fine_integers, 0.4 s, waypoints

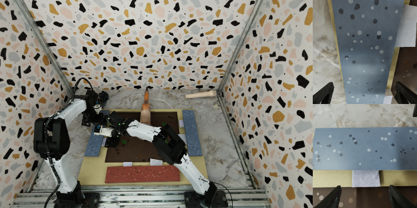R 297 207 63, 0 65 -76, 100 -3 -3, 72. L 388 278 82, 7 0 -100, -1 -100 0, 94. Camera -125 -61 897, 64 -2 -77, -2 -100 1
29714,20686,6254,-18407,-17665,-6496,7244,38791,27794,8229,31371,-196,1067,9368

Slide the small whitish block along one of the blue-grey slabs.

29950,21719,4564,-18367,-17761,-6612,7410,38444,27771,5565,31447,-362,564,9420
